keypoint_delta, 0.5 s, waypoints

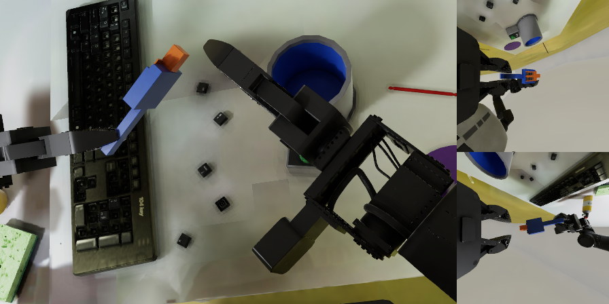R -135 555 288, -70 9 71, -18 -98 -5, 35. L -279 610 224, 98 -18 1, -16 -91 -38, 15. Camera 849, -21 93 30, 98 22 0

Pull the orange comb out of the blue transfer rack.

R458487511494480500487494480 L483487514494488518493462502
